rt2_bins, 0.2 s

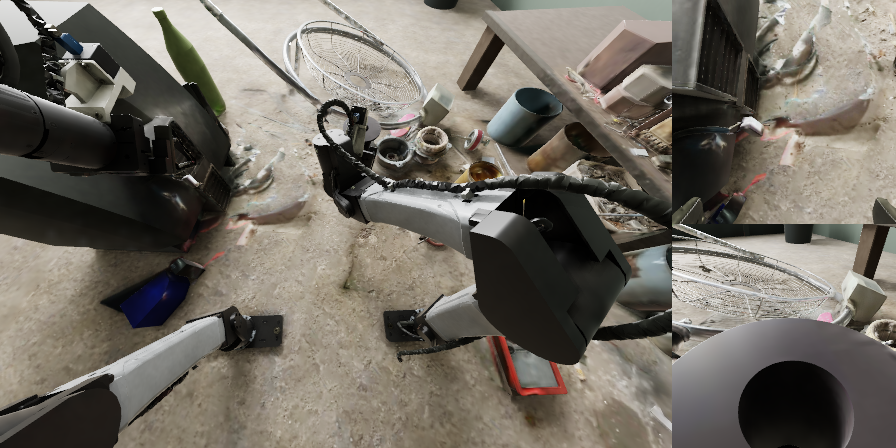R 440 -80 189, 91 -35 -21, -36 -93 2, 62. L 273 275 311, 50 1 -87, 1 -100 -1, 93. Camera 46 -2 551, 41 -2 -91, -3 -100 1

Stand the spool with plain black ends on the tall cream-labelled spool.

0 128 128 130 130 125 129 0 128 128 128 128 128 128 0
